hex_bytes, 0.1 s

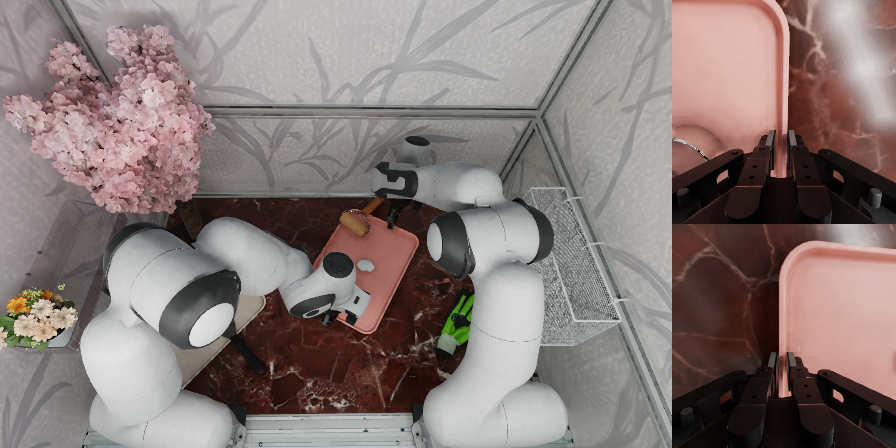R 202 1090 696, -10 97 -21, -46 -23 -86, 9. L 8 1096 380, -2 100 0, -47 -1 -88, 11. Camera 1124, 1 84 54, 100 -1 0

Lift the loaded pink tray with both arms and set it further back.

8017FA81A800800800FFF8027FF808800800800FFF
